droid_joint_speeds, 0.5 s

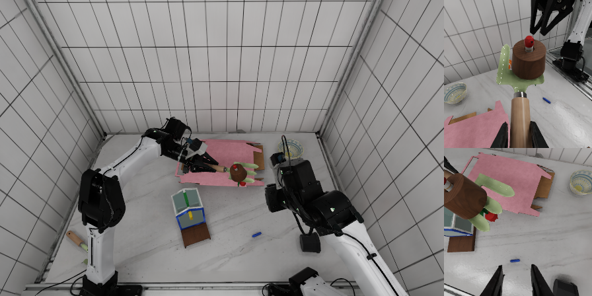R joints 27 55 71 -64 5 9, 229 -207 292, 63 23 -74, 28 -96 -5, 28. L joints -24 120 108 -55 73 74, 349 -26 249, -27 -93 -25, -95 30 -12, 23. Camera -130 -64 898, 66 1 -75, 0 -100 -1

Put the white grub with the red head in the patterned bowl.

[-0.03, 0.23, 0.28, 0.07, -0.32, -0.65, 0.70, 0.00, 0.00, 0.00, 0.00, 0.00, 0.00, 1.00]
